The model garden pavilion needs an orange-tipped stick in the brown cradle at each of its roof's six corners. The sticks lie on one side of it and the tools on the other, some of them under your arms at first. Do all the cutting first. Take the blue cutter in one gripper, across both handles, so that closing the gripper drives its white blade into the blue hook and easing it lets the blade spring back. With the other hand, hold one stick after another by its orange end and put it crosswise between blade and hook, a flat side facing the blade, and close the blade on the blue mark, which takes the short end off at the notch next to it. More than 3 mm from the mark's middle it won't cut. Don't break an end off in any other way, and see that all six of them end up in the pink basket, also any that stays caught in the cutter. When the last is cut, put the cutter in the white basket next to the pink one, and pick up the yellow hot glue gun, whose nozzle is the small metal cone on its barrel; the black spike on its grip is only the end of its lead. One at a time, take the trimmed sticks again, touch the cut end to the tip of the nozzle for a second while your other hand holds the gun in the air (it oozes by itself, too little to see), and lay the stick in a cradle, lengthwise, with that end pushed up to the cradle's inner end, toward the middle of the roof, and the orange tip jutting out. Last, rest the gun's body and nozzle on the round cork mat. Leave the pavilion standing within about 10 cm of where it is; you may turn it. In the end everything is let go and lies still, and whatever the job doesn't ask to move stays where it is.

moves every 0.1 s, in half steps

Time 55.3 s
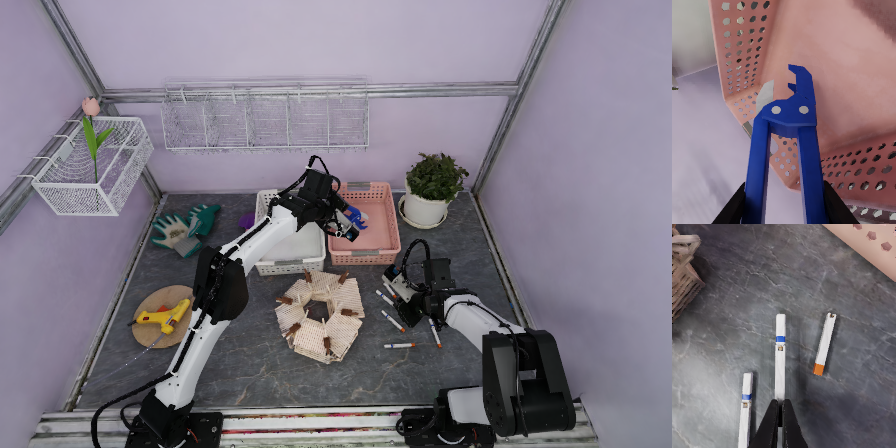C550 R538713356459582539572503569006 L505690421547566559439572468048

R500390565511530523495
R498386581508538531495
R497380588507542538495
R494382593500542542495
R495392595491540545495
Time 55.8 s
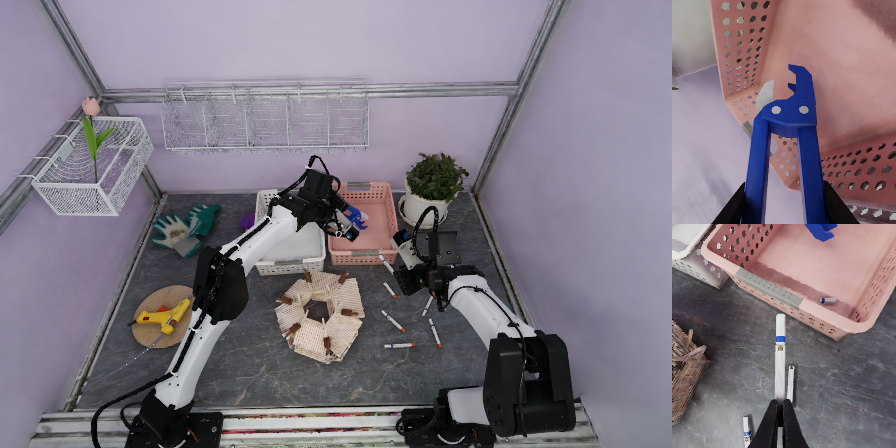C550 R536694371456574551585514552006 L505690421547566559439572468048

R495402592481538544495
R495408586476536541495
R498428581470534538495
R499450576466532537495
R494486565457530534495
